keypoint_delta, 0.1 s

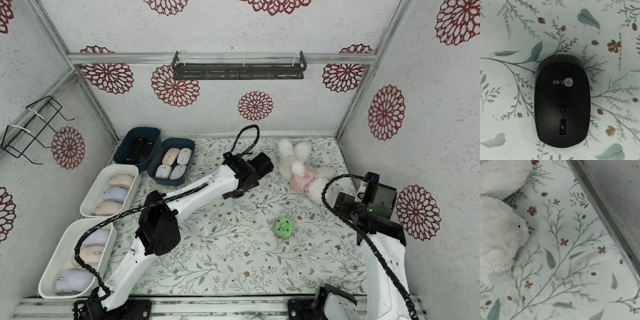R 365 623 329, 30 73 62, 91 -1 -42, 84. L -16 689 453, -17 85 49, 91 -6 41, 84. Camera 796, 0 77 64, 100 0 0

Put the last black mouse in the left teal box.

R499499498494494506503495506 L495534525500505498492500494
